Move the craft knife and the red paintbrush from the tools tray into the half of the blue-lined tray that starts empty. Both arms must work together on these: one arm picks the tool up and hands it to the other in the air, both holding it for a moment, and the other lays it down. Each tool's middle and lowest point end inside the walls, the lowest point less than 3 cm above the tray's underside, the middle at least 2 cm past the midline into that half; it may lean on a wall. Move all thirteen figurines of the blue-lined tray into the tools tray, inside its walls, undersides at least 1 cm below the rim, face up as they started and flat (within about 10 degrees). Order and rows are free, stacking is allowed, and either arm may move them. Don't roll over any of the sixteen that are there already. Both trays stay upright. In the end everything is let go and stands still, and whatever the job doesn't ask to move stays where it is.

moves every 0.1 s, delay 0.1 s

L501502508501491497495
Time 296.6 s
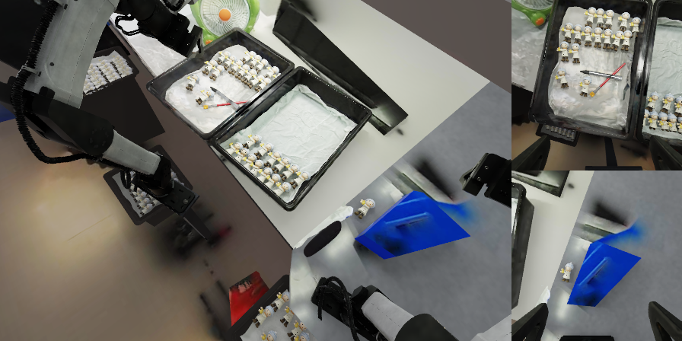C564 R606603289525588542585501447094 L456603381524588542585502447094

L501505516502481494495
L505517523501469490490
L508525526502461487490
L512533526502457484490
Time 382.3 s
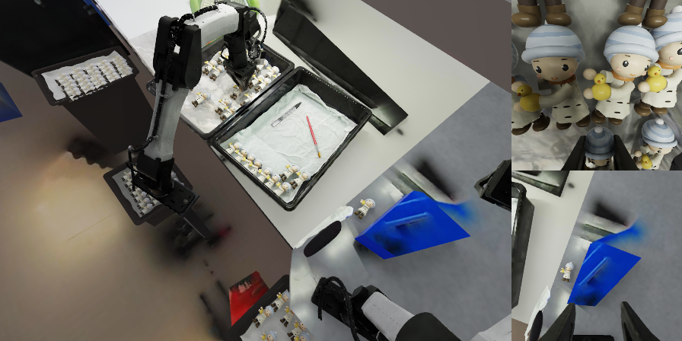C564 R606603289524588541585501448043 L487669412508599489573487433025

L501498501
L501498501
L501498501
L501498500
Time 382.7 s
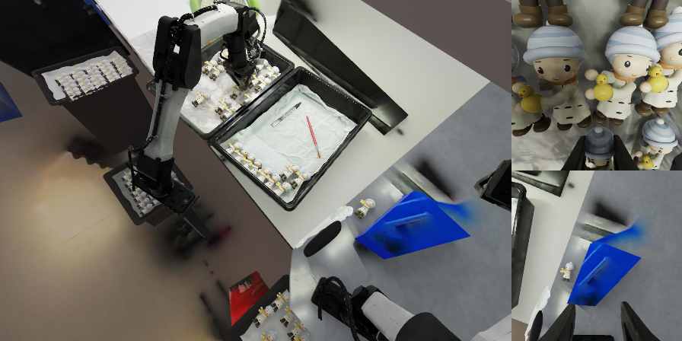C564 R606603289524588541585501448043 L487669412508599488573486433025

hold
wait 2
L500499499500499501514
L500499499500499501507
L499499499500499501506
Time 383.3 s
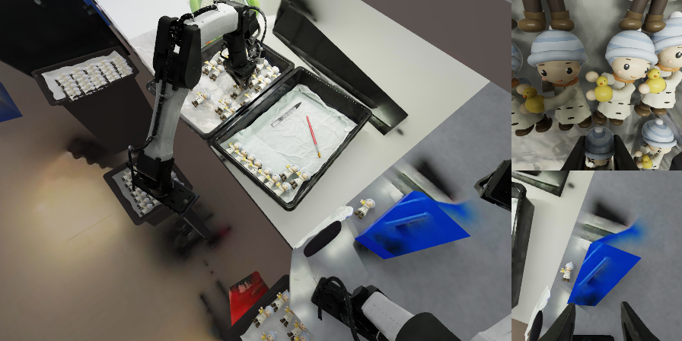C564 R606603289524588541585501448043 L487668412509599489573486433034

L498500499
L498500499
L498500499
hold
L494491494497500502500
L490482488494500504500
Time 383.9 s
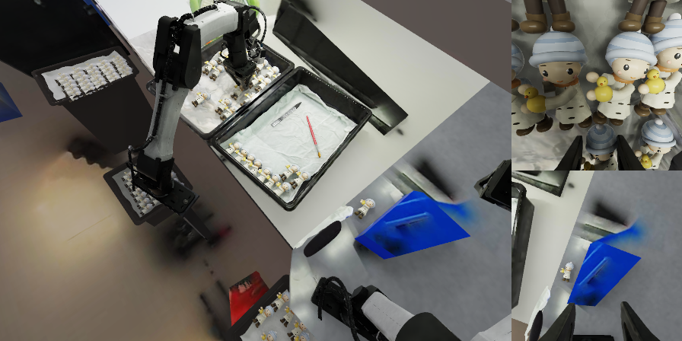C564 R606603289524588541585501448043 L487668412509599489573486433032

L492466490497499503500
L495456493500499502500
L504449482504499500500
L512443470507500499500
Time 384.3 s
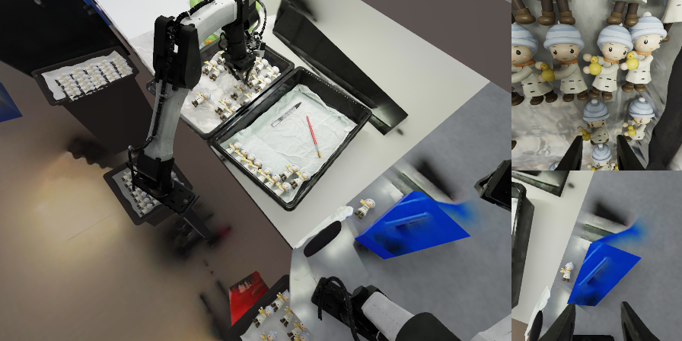C564 R606603289524588541585501448043 L487657411508599489574486434032

L521452450507502500500
L530461437507503501500
L533481431506504502500
L535498436507503501500
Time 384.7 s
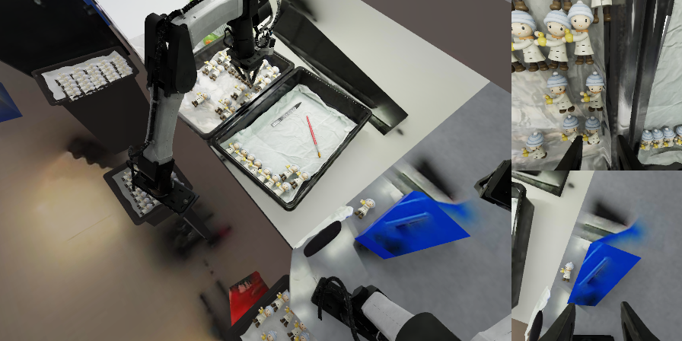C564 R606603289524588541585501448043 L496646392506599491570489429032

L533510439507502500500
L533513441509501498500
L533512441510501496500
L534511440510501495500
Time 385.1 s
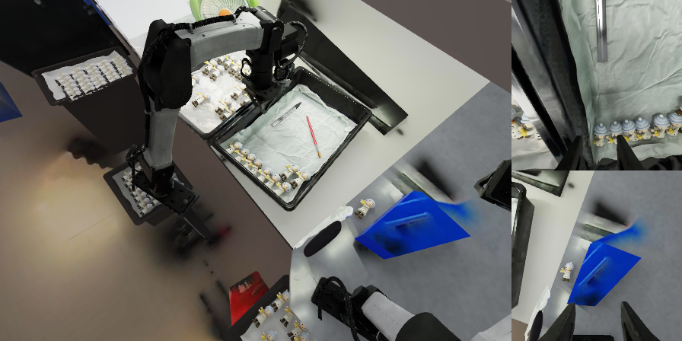C564 R606603289524588541585501448043 L505653367499599490564493424032

L535511440509501495500
L534512439509501496500
L532513441508502496500
L531514443507503496500
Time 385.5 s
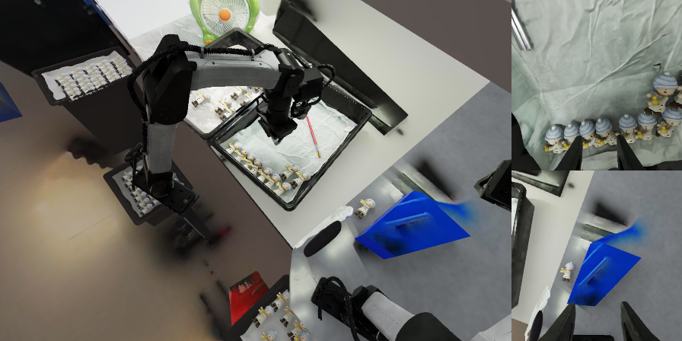C564 R606603289524588541585501448043 L515658343497600495558498418032

L527517454506503495500
L524522464505503496500
L516528482504502497500
L510531495503501498500
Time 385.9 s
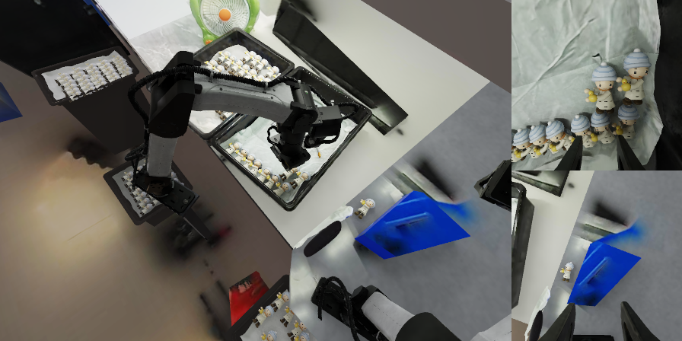C564 R606603289524588541585501448043 L522661328499600497552498415032

L503527503503500499500
L500522505503500500500
L501514505503499499500
L502510505503500499500
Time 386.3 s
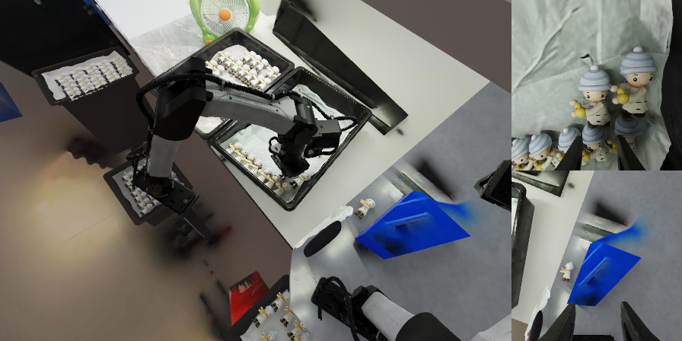C564 R606603289524588541585501448043 L521668326497600497551499414032

L503508505503500499500
L502507505503500499500
L502507505503500499500
L503506505503500498500
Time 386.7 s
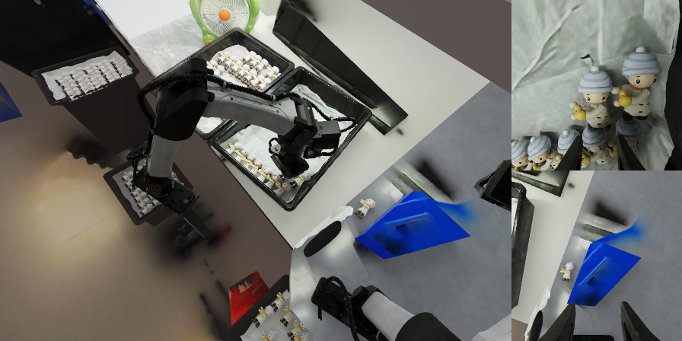C564 R606603289524588541585501448043 L521668326497600497551499414032

L502505504
L501504503
L501502502
hold
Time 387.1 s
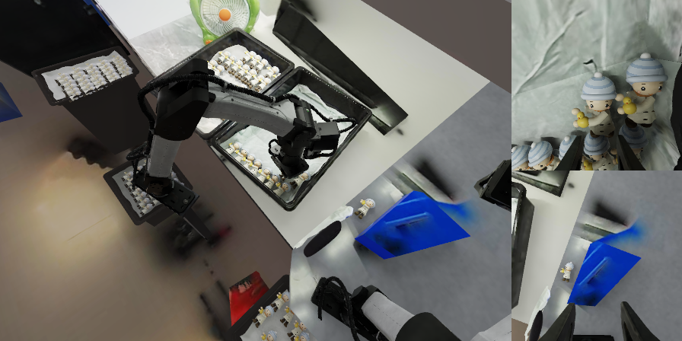C564 R606603289524588541585501448043 L522670327498600500551501414032

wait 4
L500499502
L500499503
L501502503
L502505503500500499500
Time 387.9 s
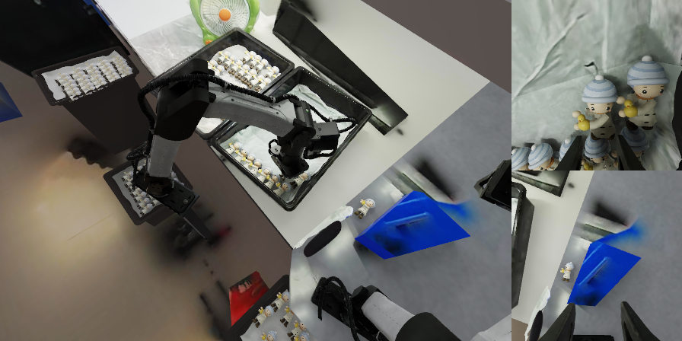C564 R606603289524588541585501448043 L522670328498600500551501414032

L502508502
L502510502
L500510501
L499510501500500501500
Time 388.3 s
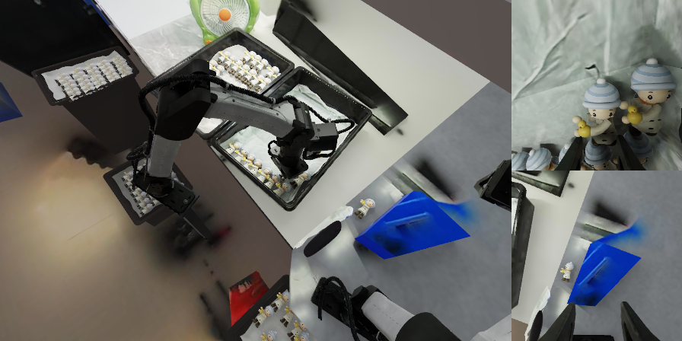C564 R606603289524588541585501448043 L522672328499600500552501414032

L499507501
L500504501
L501502501
L501502501
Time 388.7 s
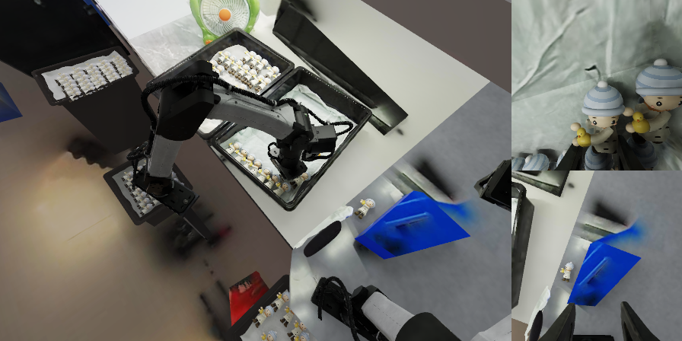C564 R606603289524588541585501448043 L522674328498600500552501414032

hold
hold
hold
hold
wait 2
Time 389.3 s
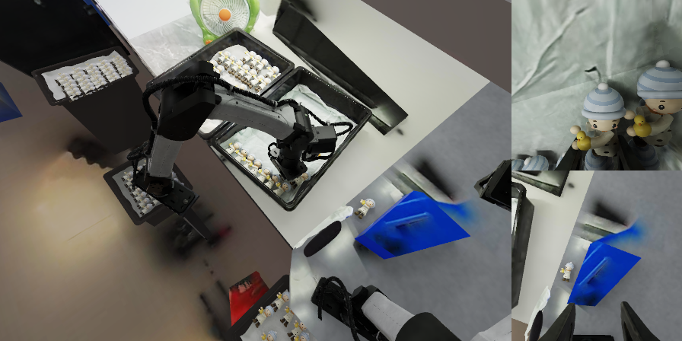C564 R606603289524588541585501448043 L522674328498600500552501414032

hold
L500499500500500500468
L500499500500500500468
L500499500499500500479
L500499500499500500479
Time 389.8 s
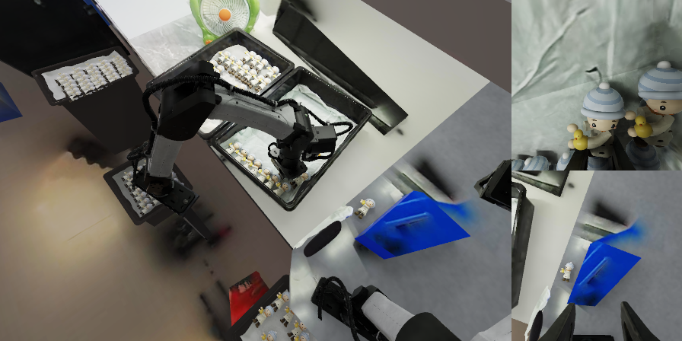C564 R606603289524588541585501448043 L522674328498600500552501415021

L500499500500500500479
L495491499499501503490
L490482499499501506490
L493469501499502506490
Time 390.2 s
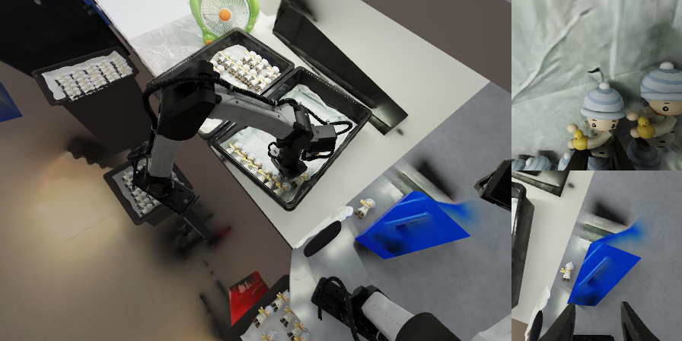C564 R606603289524588541585501448043 L521674328497600500552502415021

L497458502499502505490
L495455510498503503490
L489457517497503502490
L472461533496502503490
